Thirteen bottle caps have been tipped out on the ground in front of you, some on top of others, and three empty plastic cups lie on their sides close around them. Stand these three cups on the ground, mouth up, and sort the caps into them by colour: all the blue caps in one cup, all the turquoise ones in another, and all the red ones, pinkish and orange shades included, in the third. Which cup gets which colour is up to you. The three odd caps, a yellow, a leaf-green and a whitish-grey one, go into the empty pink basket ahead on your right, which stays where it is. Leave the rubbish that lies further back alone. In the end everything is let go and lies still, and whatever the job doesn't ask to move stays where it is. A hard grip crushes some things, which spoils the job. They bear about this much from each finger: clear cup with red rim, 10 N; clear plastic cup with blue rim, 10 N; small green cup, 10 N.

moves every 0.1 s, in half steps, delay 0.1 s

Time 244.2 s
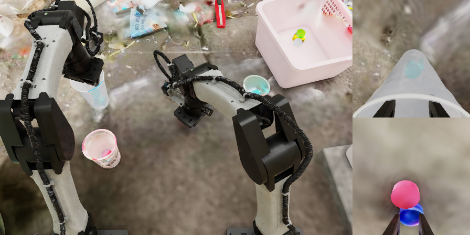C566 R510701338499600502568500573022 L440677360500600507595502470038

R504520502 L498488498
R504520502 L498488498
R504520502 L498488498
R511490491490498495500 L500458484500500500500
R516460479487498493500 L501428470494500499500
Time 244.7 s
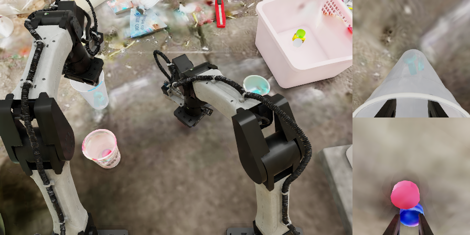C566 R510701338499600501568500573021 L440677360500600507595502470037

R534418485488494495500 L502378476508498501500
R549380495490492495500 L504342480520496500500
R583372514496490498500 L549388467512492499500
R614374525498490500500 L595436453500488496500
R634382523498490500500 L635500449484488496505
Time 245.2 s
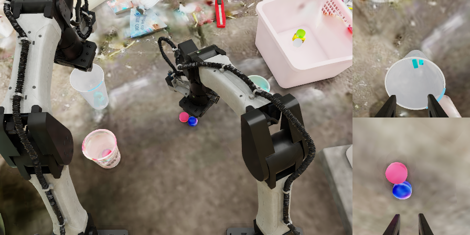C566 R519688342501600497567502574021 L443656360499598519596506473037

R639388519496488500500 L655542452474490496505
R633390519498488500500 L651564454476488498506
R629394516498486500500 L640578459478484498500
R620420523500488500500 L638588461480482500505
R614450529498490500500 L642588469486484499500
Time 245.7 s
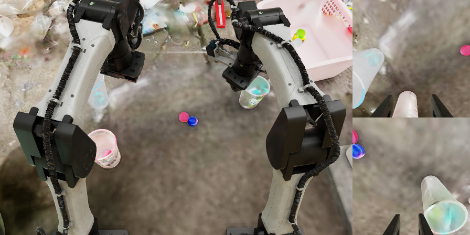C566 R546667353500600504568497574021 L475663351502600508596501471045

R580508522494492499500 L645586476490484499505
R551544513496494500500 L647586478490486499500
R522554496494494499500 L636590485492488497505
R509548493496494500500 L626590490496490498500
R504522498 L586586502500490496500
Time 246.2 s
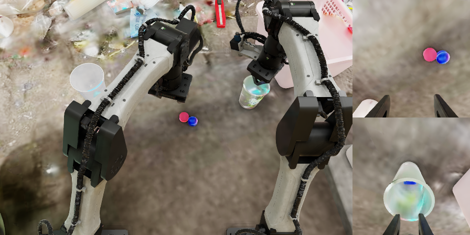C566 R557673355500600499568500574021 L502678345501600502596500471052

R502504500502496500500 L556586507500492496500
R502492500 L524582502496492498500
R502488500 L507580495492494503500
R504488500 L505562492492494503500
R504488500 L505544494494496501500
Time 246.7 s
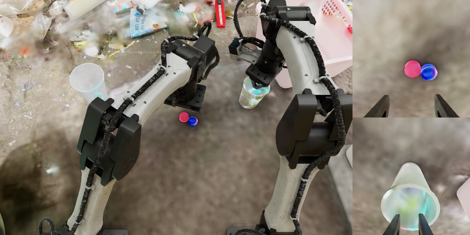C566 R557675355500600498567501574021 L507688344501600503596500472052

R504488500 L506532497494496501500
R502490500 L507530495494496501500
R502488500 L505528494494496501500
R502488500 L505528494494496501500
R502490500 L505528492494496501500
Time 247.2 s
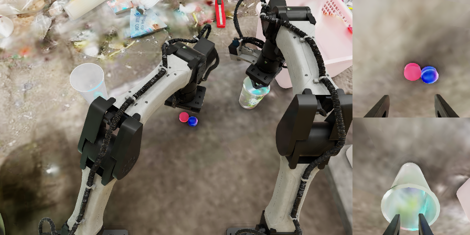C566 R557675355500600498567501574021 L508689345502600504596499472052

R502490500 L503528492492496501500
R502490500 L503528490492496503500
R502490500 L503528490492496503500
R502488500 L503528492492496503500
R502490500 L503528492494496501500
R502490500 L505528494494496501500
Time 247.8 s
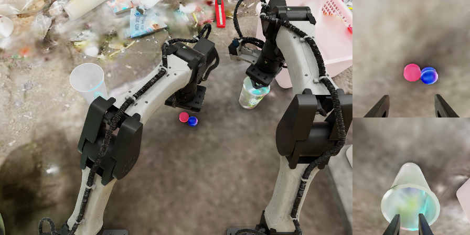C566 R557675355500600498566501575021 L508689345502600504596499472053

R502490500 L505528492494496501500
R502490500 L503526492492496503500
R502490500 L503526492492496503500
R502490500 L503526492494496503500
R502490500 L505526494494496501500
R502490500 L505526494494496501500
R502490500 L505526492494496501500
R502490500 L505526492494496501500
R502492500 L503526492492496501500
R502492500 L503526490492496503500
R502494500 L503526490492496503500
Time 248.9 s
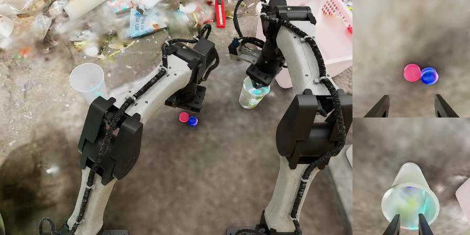C566 R557675355500600499566501575021 L508689345502600504596499472053

R502494500 L503526492494496501500
R479482490500504500500 L495500485494496503500
R456472480500508500500 L484472478494496503500
R423466469500510500508 L456448458496494502500
R395466458500510500508 L426424437500492500500
R380478448496508502510 L396408414502490500500
R383494445492510501505 L386404411506490499500
R389508445492512501508 L384418407504492500500
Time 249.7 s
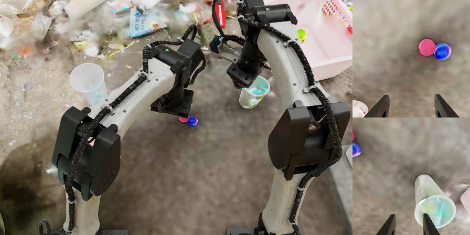C566 R541668352500600504566497575033 L497680336502600505597499476053

R391514445492514501506 L381436402502494504500
R390524453496514502508 L379442400497496506500
R389528465502512504505 L377442396497498506500
R404556477504510504508 L379440394497498506500
R419576486504508504506 L382442390495500506500
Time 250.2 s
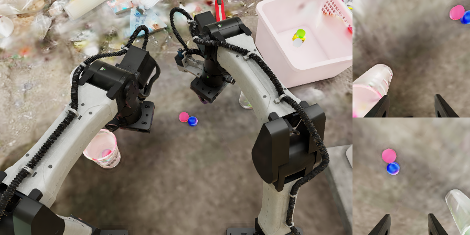C566 R517673342499600501566499575047 L471663319505599513599498484053

R448590493504508502507 L393450399495500506500
R468592499502508502500 L402458410495502506500
R484580500500506502500 L421488426496502504500
R488568499498506500500 L437516440496502504500
R490550497 L464538452492502501500
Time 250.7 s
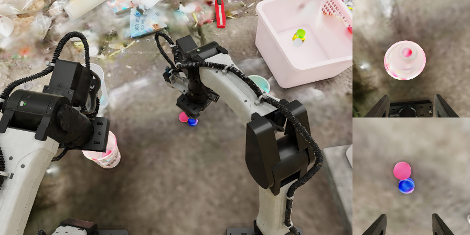C566 R512686339499600501567500574053 L451654306502598520600500490053

R493538493496504498500 L483544466490502501500
R493532491494502497500 L498530482492504499500
R493528491494502497500 L503516492
R493528491492502497500 L504502500
R495528489492502497500
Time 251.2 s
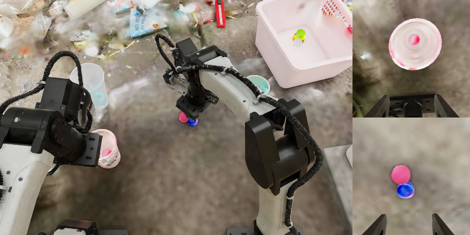C566 R512688340499600502568499574053 L448660301501599514599501489053

R495528489492502497500 L504502500
R493528489492502497500
R493528489492502497500
R493528489492502497500 L504500500
R493528491492502497500
R493528491492502497500 L504500500
R495528491494502497500 L504502502
R495528491494502497500 L504502500
R495528491492502497500 L504502500
R495526489492502497500 L504500500
R495526489492502497500 L504500500
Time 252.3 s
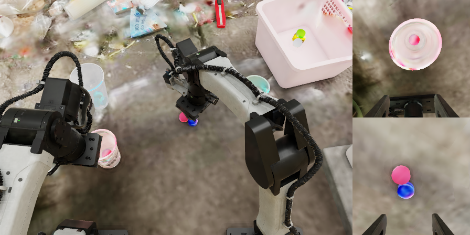C566 R512688340499600502568499573053 L448660301501599514599501489053

R495526491494502497500 L504500500
R495526491494502497500 L504500500
R495526491492502497500 L504500500
R495526489492502497500
R495526489492500497500
R495526491494500497500
R495526491494500497500
R495526491492500497500
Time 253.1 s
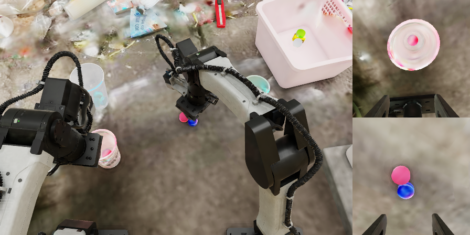C566 R512688340499600502568499573053 L449660301502599515599500489053

R495526489492500497500
R495526489492500497500
R490542495496502498500
R488560499498502500500
R486574495
R489580493
R489580493
R489576493494500497500
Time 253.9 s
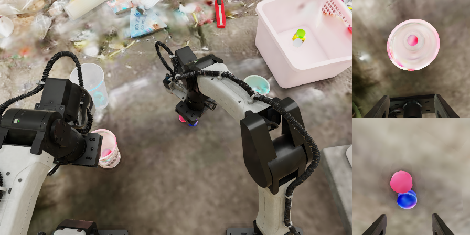C566 R511696339498600503568499573053 L449660301502599515599500489053

R491568493494500497500
R493560491494500497500
R497550488494502497500
R497544488492502497500
R497538488492502497500
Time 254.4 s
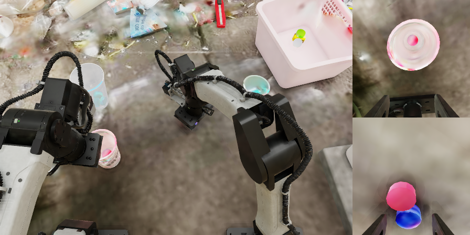C566 R511702339499600502568499573053 L449660301502599515599500489053

R497536488492502497500
R499532486492502497467
R499532486492502497467
R500532484492502495483
R500530484492502495493
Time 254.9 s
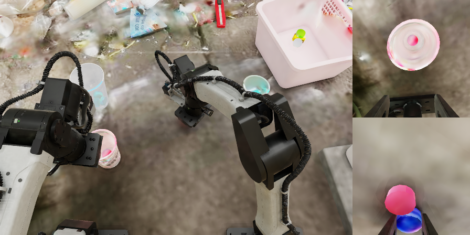C566 R510703339498600503568499573029 L449660301502599515599500489053

R500530484492500497493
R500530484490500497493
R504500474486500495490 L526492523500496500500
R512470463481498490490 L552484543498492500500
R529426473483496490490 L593488577498496500500
R544388486487492493490 L617494603500496500500
R578378507492490497490 L626520610500498500500
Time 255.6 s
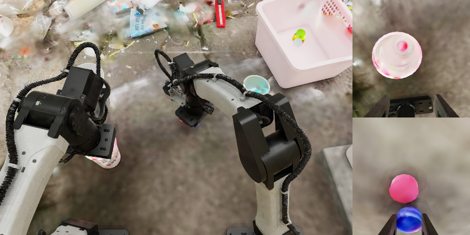C566 R512697338501600498567501574029 L461660309503599510599498484053

R611380521496490500490 L626536612500498502500
R634392523494492499490 L623548606498498502500
R637406517490490497490 L625552604498500504500
R627410516490488497490 L625552602498500504500
R623414516488488499490 L627554600496502504500
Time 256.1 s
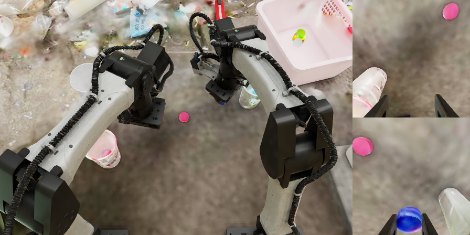C566 R533677347500600501568499574029 L484670326503600505598498479053

R614434523492490499490 L620562596498502502500
R610462530490492497490 L610570587498502502500
R578524521488492497490 L579580560496502502500
R551564517488494499490 L556586541
R522578496486494499490 L527576513
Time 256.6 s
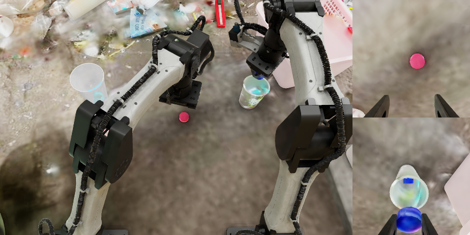C566 R556664356501600507568495573029 L505683344503600504597499474053

R509576493486496501490 L516564504496498504500
R502554498490498499490 L510546497
R502534504 L509536493496498504500
R502524504 L507534491494498503500
R502526502 L507532491493498505500
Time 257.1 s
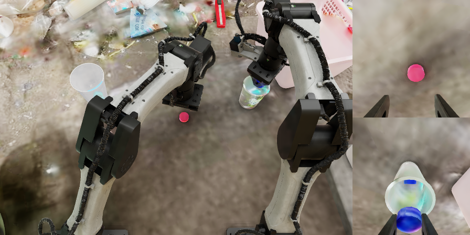C566 R557671355501600502567498575029 L506689346503600504596499474053

R502524500494498499490 L507528491493498505500
R502526500494498501490 L505528490493498505500
R502524498494498501490 L507528491493498505500
R502524498492498499490 L507528491493498505500
R502526496492500499490 L505528490493498505500
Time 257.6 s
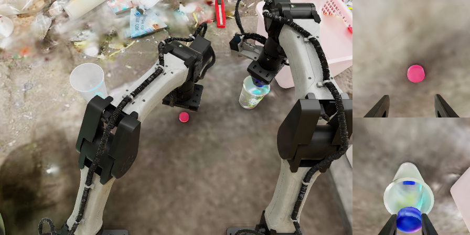C566 R557671355501600503566497575029 L506689346503600504596498474053

R502524496492500499490 L505528490493498505500
R502524496492500499490 L507528491493498505500
R502524496492500499490 L505528490493498505500
R502524496492500501490 L505528488493498505500
R502524496492500501490 L507528489493498505500
R502524496492500501490 L505528490493498505500
R502524496492500499490 L505528488493498505500
R502524496492500499490 L505528488493498505500
R502524496492500499490 L505528488493498505500
R502524496492500499490 L505528488493498505500
R502524496492500499490 L505528488493498505500
R502520496494500499490 L503526490493498505500
R502514496 L501520492494498503500
R500504500 L498510496
hold
